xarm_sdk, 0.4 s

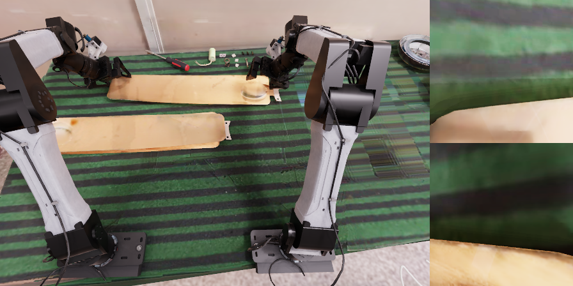R 526 -212 42, 29 37 -88, -5 -92 -40, 95. L 532 293 50, 39 -37 -84, 0 -91 40, 95. Camera -5 -33 587, 46 -2 -89, -2 -100 1
right.set_servo_cartesian([526.0, -212.1, 42.5, -155.6, -14.5, -9.6])
right.set_gripper_position(850)
left.set_servo_cartesian([531.8, 293.0, 49.7, 154.4, -20.8, 9.9])
left.set_gripper_position(850)

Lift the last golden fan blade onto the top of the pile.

right.set_servo_cartesian([525.0, -185.3, 62.5, -151.6, -15.1, -7.8])
right.set_gripper_position(849)
left.set_servo_cartesian([529.2, 268.9, 72.3, 149.4, -20.8, 8.8])
